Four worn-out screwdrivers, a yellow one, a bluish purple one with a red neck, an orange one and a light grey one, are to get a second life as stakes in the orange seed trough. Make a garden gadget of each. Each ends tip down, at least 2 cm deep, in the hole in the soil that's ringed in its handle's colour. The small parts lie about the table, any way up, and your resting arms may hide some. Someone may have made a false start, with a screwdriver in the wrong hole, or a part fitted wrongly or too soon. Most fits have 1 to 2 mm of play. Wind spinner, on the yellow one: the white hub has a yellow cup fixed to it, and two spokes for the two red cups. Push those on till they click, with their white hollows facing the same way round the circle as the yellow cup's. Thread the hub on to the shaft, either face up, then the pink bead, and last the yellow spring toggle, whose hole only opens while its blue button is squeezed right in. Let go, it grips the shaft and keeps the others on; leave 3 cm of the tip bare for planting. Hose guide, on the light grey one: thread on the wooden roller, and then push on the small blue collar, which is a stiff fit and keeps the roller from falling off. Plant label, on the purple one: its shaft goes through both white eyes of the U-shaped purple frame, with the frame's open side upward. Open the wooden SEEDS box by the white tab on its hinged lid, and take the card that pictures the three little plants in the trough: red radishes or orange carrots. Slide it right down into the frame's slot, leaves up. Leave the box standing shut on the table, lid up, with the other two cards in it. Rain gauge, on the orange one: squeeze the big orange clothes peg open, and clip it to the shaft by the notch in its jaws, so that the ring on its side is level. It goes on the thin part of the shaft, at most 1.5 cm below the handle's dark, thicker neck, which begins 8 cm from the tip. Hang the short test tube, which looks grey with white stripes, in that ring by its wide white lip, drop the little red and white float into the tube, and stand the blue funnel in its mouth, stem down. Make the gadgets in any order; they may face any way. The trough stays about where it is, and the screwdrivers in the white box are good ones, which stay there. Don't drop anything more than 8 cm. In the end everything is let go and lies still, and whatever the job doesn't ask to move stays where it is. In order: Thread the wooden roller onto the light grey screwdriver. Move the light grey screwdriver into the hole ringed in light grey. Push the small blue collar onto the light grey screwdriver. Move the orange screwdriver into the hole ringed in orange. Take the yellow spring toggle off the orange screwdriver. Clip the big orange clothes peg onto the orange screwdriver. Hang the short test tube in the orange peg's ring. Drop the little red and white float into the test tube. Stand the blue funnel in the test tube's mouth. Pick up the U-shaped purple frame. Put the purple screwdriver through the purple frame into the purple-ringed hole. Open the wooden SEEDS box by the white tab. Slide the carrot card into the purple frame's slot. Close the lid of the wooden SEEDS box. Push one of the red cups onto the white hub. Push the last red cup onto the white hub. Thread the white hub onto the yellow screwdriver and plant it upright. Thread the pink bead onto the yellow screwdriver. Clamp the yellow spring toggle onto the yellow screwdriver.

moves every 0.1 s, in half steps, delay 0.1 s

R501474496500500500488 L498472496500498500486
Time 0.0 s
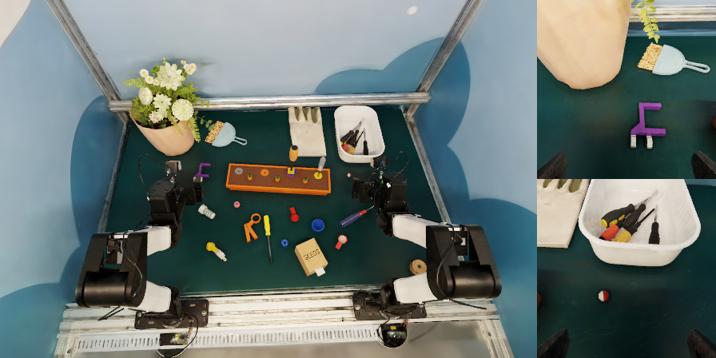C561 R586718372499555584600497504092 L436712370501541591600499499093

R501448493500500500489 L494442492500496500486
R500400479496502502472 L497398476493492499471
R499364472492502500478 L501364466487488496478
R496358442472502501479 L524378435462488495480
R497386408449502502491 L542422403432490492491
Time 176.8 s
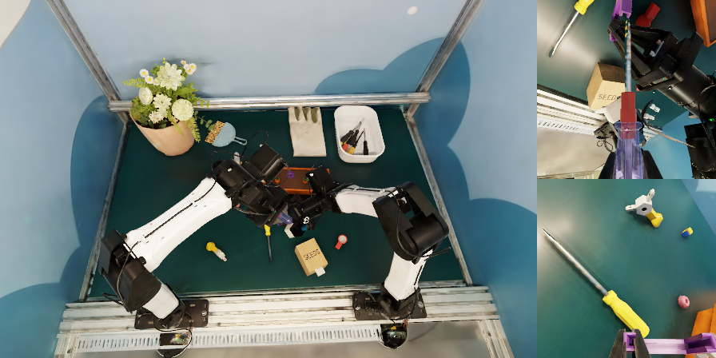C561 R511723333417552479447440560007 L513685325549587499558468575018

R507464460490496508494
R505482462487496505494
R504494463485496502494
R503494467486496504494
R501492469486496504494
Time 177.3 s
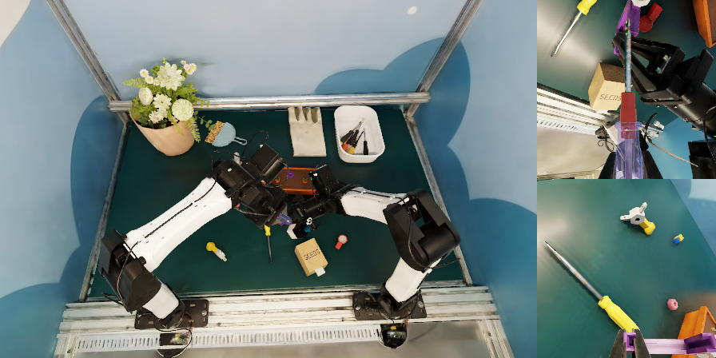C561 R512718332416551481448438558007 L512685324549587499558469575018

R501490469489494503494
R500492473489496503494
R499490483494496503494
R500494492
hold
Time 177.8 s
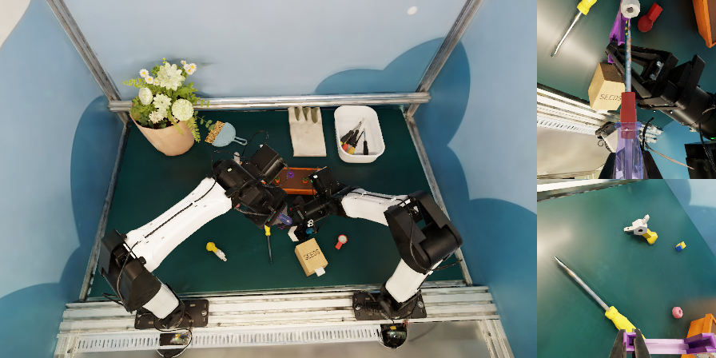C561 R512717328416549476448440561007 L512685324549587499558469575018

hold
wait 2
R499498499
R498496496
R498498496
hold
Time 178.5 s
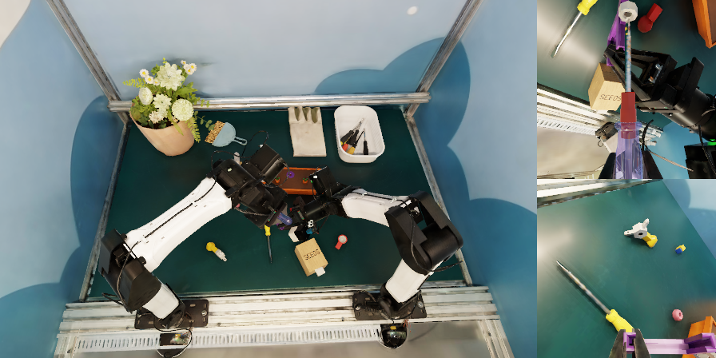C561 R512717327416548476448440560007 L512685325548587499558469575018

hold
hold
hold
hold
hold
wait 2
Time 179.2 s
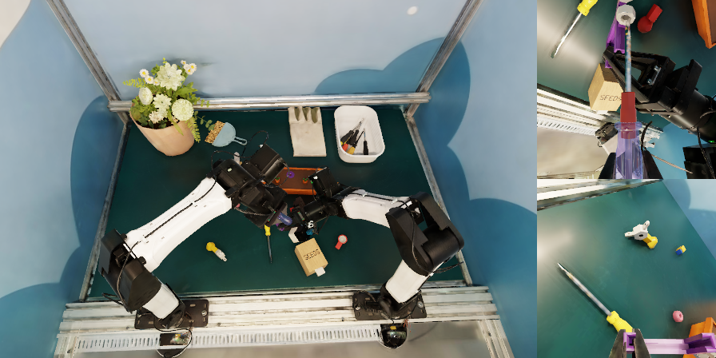C561 R512717327416548476448440561007 L512685325548588499558469575018

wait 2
R503498500
R501494499
R504490496
R507486493
R508484488
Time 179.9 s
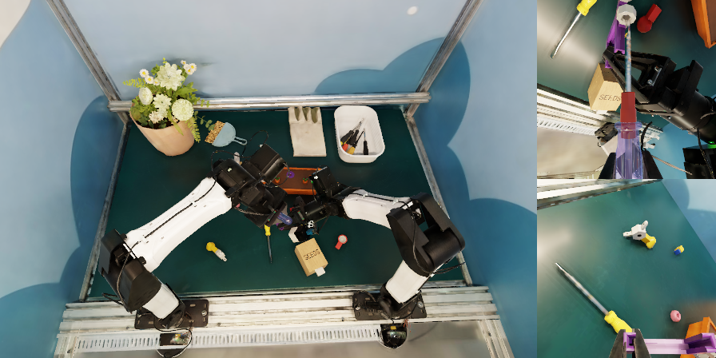C561 R512716327416549476448439560007 L512685325548587499558468575018

R508482485
R505484488
R504492493
R501496496
R501498496
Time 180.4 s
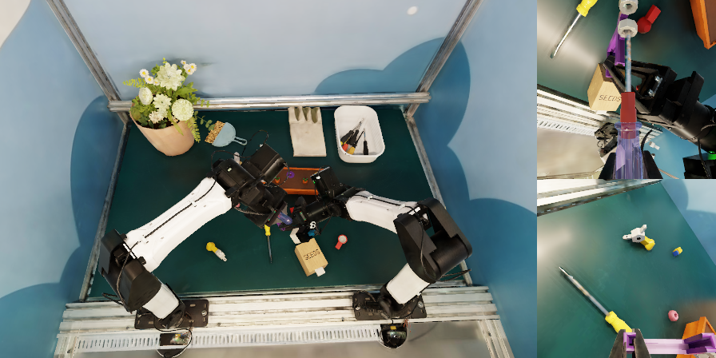C561 R513714326416549477448439560007 L512685325548588500558468575018

R501498496
R501498496
R501498496
R500496497
hold
hold
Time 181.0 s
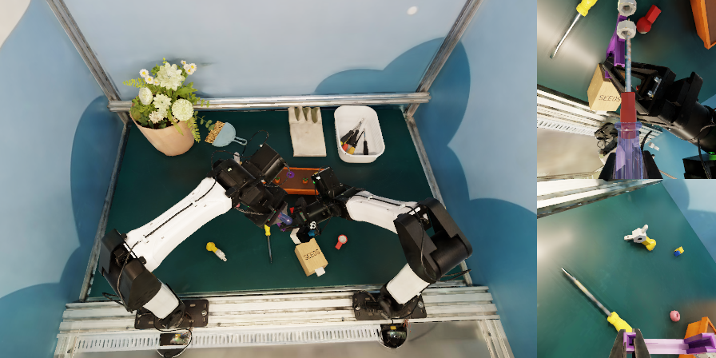C561 R513714325416549477448440561007 L512685325548588500558468575018

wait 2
R501494499
R504490496
R505486494
R507484493
R509482490
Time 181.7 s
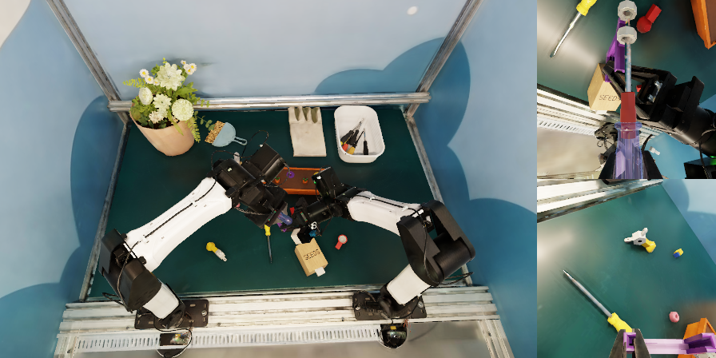C561 R514712325416549476448440561007 L512685325548587499558468575018

R511480488
R512476484
R512474481
R512474481
R512476481
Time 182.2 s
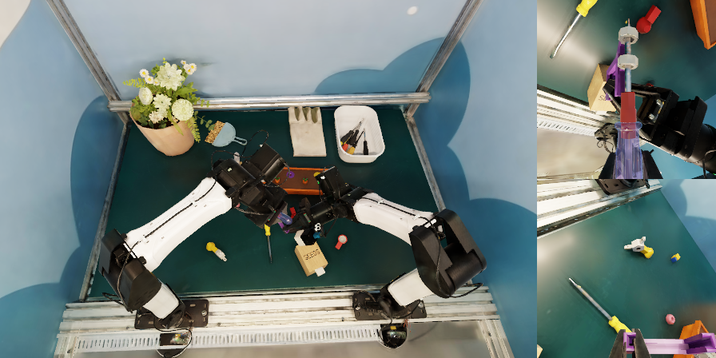C561 R515707322416549476448440560007 L512685325548588500558468575018

R508486488
R504496493
hold
hold
hold
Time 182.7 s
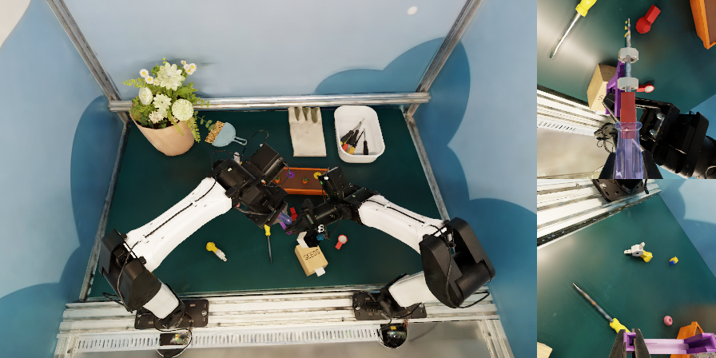C561 R516704320416549476448440560007 L512685325548587500558468575018

hold
hold
hold
hold
hold
L497502500500500500514
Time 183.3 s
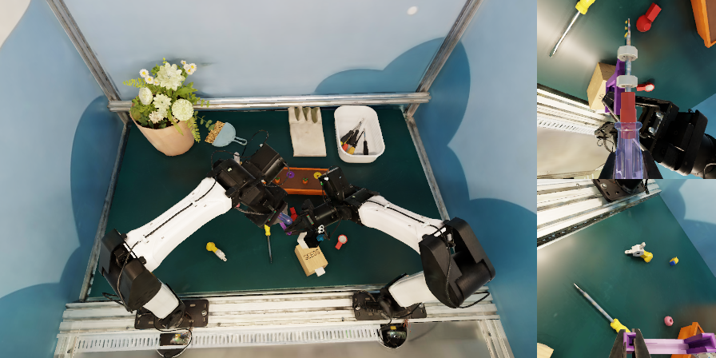C561 R516705320416549476448439560007 L513685325549587499558468575018

L497502500500500500514
L499502499500500500512
hold
hold
hold
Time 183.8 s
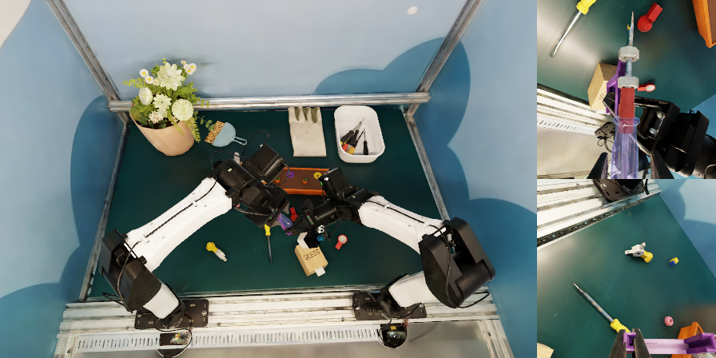C561 R516705320416549476448440560007 L513685325549587499558469575030

L494488500
L492476500501504499500
L479454500500502500500
L468432503
L465432503
L464448497500498503500
L471470490
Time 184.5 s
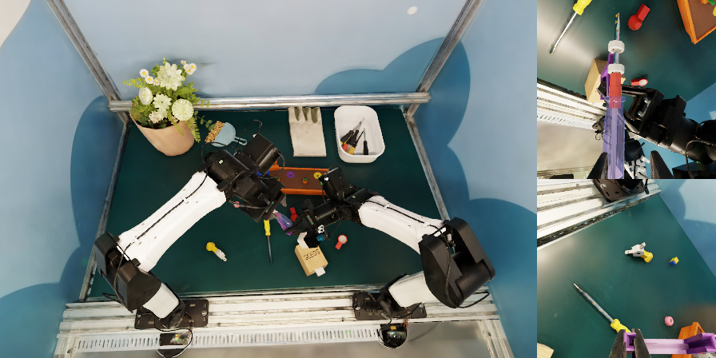C561 R516705320416549476448440560007 L510676326550587500558466575030

L480482490
R519492517474520496494 L486484495
R540486531450540493494 L489482501
R555476574429562489494 L490482502
R563470609419576488494 L492482503
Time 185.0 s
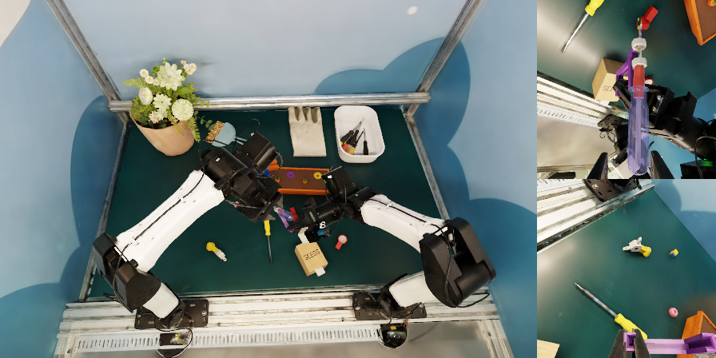C561 R520705323415548480454449573007 L508676325548588498558469575030

R539462635423574490494 L479504532535516521500
R516464649427570491494 L465528560567532542500
R489470646439556493494 L473552578595550562500
R476476643452548494494 L487570583610564570500
R477492614467534495494 L504578588617572574500
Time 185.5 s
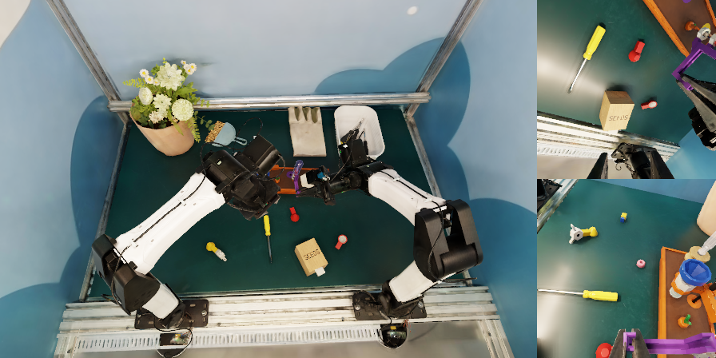C561 R524697350411546497490487599007 L504680330534593516575463555030

R482506589480526492494 L512574597621576572500
R491532554490516493494 L525566601622572562500
R497550536497512494494 L536554600622570554500
R501552525503508494494 L544536594612562540500
R504554520505506494494 L548518590605554527500
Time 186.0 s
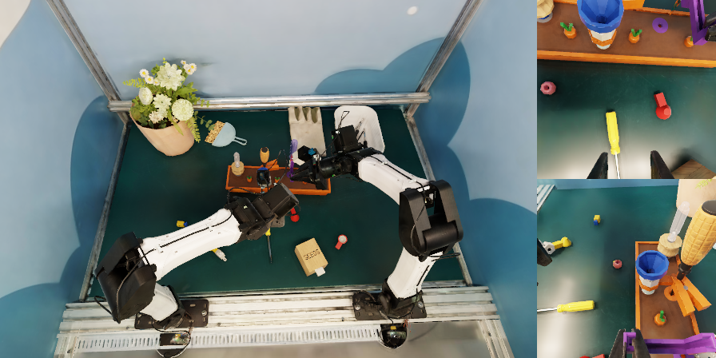C561 R521700362412547501502502600007 L505704339515581557599488490030

R502538518507504495494 L548498581594542515500
R504526517507504495494 L544498570583534510500
R504516517507504495494 L537494558570526507500
R504512514507504495494 L531488549561522504500
R503514511505504494494 L522482544554514497500
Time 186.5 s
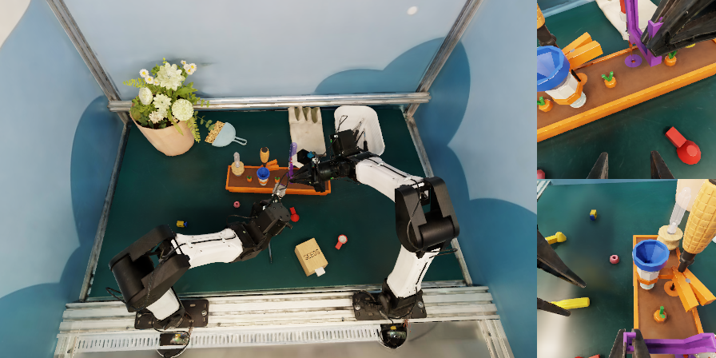C561 R521704362412547502503501600007 L510713348527553580591513461030

R503514511505504494494 L512484538546508494500
R505514510503504494494 L506482527532502491500
R503510508 L504480517524500492500
R502508504 L501478511517498491500
R501504501 L498488509511496494500
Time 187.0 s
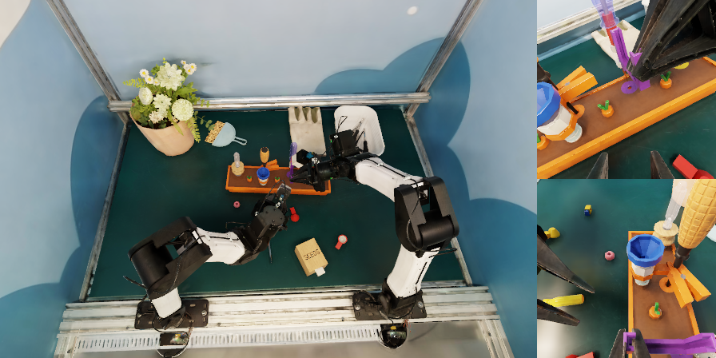C561 R521706364413549504504499600007 L513712353533537587588520457030

L493500505507496495500
L492504503504496498500
L492506503
L494504503
hold
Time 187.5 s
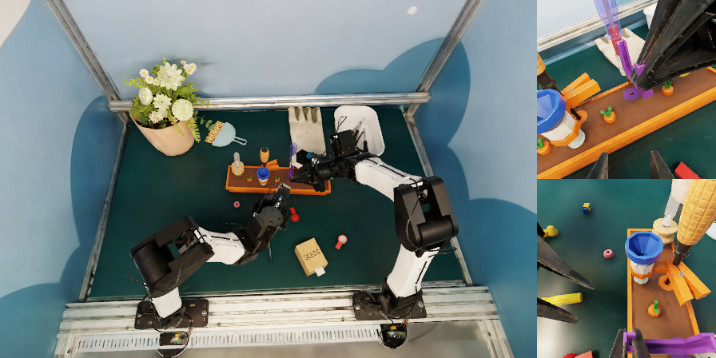C561 R521706364413549504505499600007 L513711354533534588589520458030

hold
hold
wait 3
R499508499
R499516499
R499522499
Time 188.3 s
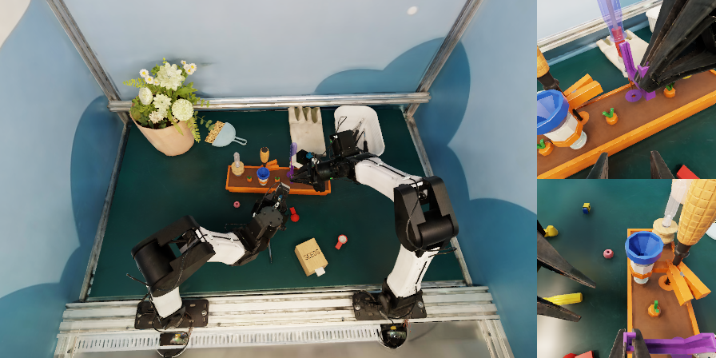C561 R521707364413549505505499600007 L512711354533533589589520459030

R500526500
R499524501
R497522503
R497522503
R499524501
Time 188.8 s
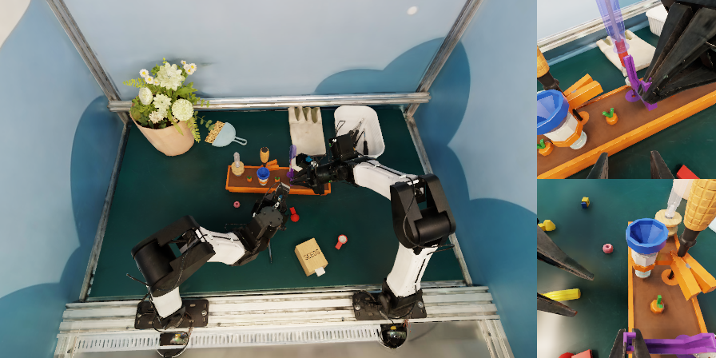C561 R521711364413549505505499600007 L512711354533533589589520459030

R499520499
R499512499
hold
hold
hold
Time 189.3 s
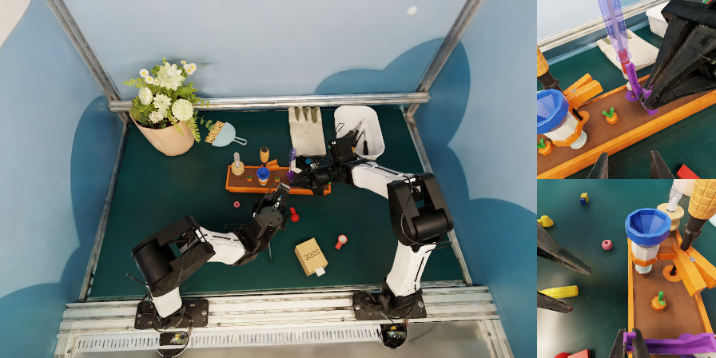C561 R521713364413549505505499600007 L512711354533533588589520459030

hold
hold
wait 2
R499506499
R499512499
R499516499
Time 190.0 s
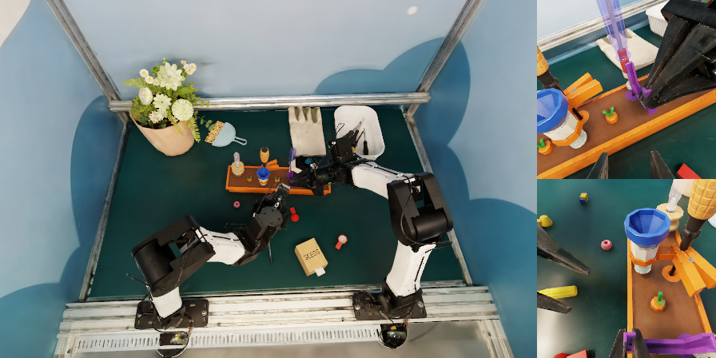C561 R521713364413549505505499600007 L512711354533533588589520459030

R499518499
R500510500
hold
hold
hold
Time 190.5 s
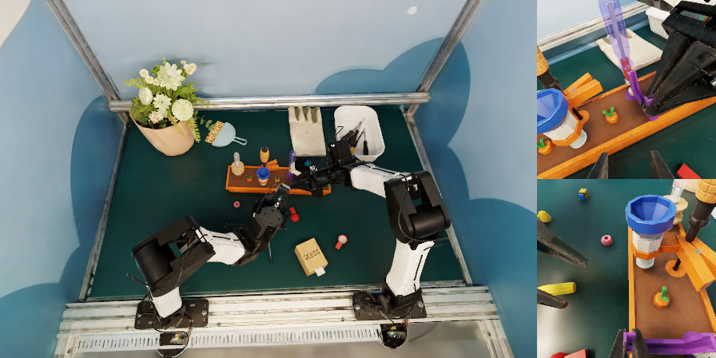C561 R521716364413549504505499600007 L512711354533533588589520459030

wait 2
R500498500501498501515 L470500503500492500500
R500498500501498501515 L439502507500484500500
R511492499504496501513 L394498512500474500500
R523486499507494501500 L368480518504466496500
R547476496501500496500 L372464519508466491500
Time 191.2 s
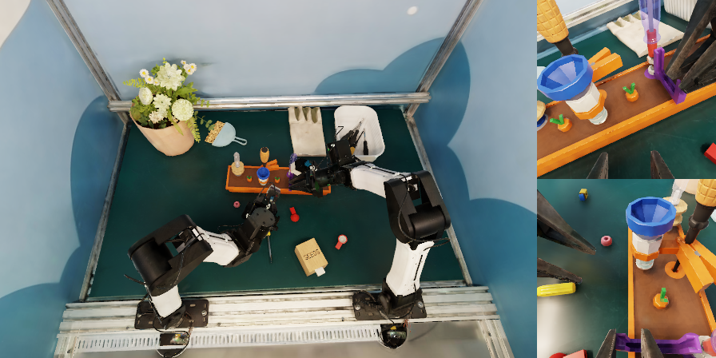C561 R521716364413549504504498600021 L501717354525538589591524465030

R568464497494506492500 L388464517509468490500
R564450486484510485500 L421468512509476490500
R547438475478510480500 L444470511511482491500
R536446463466518463505 L472466510511488491500
R537464453452528449505 L488466508511492491500
